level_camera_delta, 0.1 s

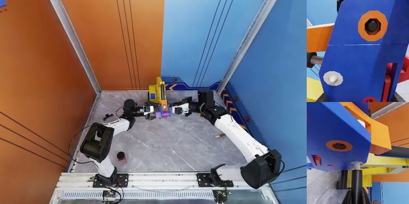R 129 577 471, -76 42 49, -6 -80 60, 14. L 36 623 465, 100 -2 9, 9 50 -86, 71. Camera 874, 0 76 65, 100 0 0

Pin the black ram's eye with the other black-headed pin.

R482498491500494502496 L500500500500500500459
